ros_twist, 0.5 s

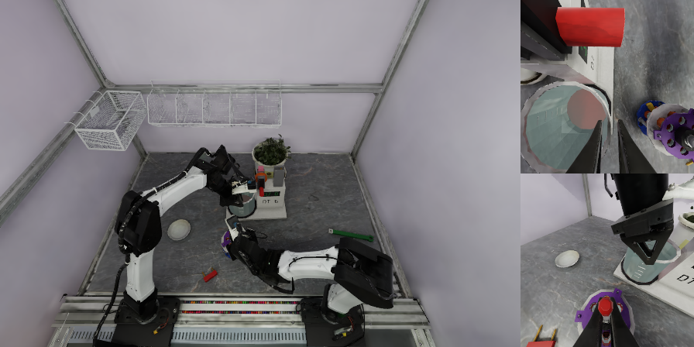R 225 33 140, 76 52 -38, 56 -83 0, 11. L 355 13 131, 3 -49 -87, -100 -6 0, 18. Camera -132 -64 886, 64 0 -77, 0 -100 0

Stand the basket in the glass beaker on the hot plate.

right_twist: {linear: {x: 0.039, y: -0.007, z: 0.176}, angular: {x: -0.01, y: 0.01, z: -0.14}}
right_gripper: {position: 0.000}
left_twist: {linear: {x: 0.032, y: 0.156, z: 0.034}, angular: {x: -0.39, y: 0.09, z: 0.01}}
left_gripper: {position: 0.027}
